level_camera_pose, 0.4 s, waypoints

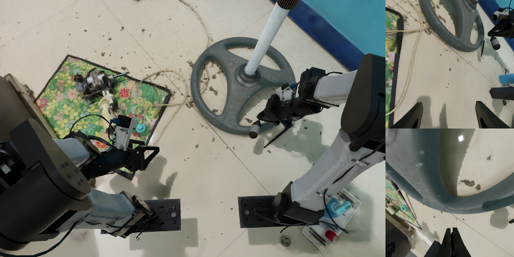R 239 736 252, -51 86 9, 74 49 -46, 5. L -124 683 134, 68 61 41, 73 -57 -37, 68. Camera 846, 1 96 27, 100 -1 0
R560684313449586509574549454005 L469671284568561541573443463068

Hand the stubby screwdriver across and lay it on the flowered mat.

R543678313437577511570562465000 L470666285570562536571440465069
